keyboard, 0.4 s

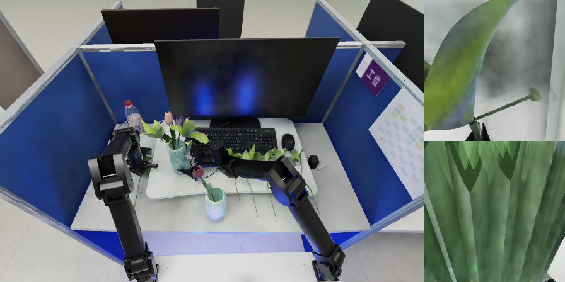R -146 750 509, -97 21 8, 8 1 100, 72. L -338 819 491, -6 100 -7, 99 5 -12, 3. Camera 854, -1 77 64, 100 2 0

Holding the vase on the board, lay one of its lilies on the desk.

R> x6 L> f11 x3
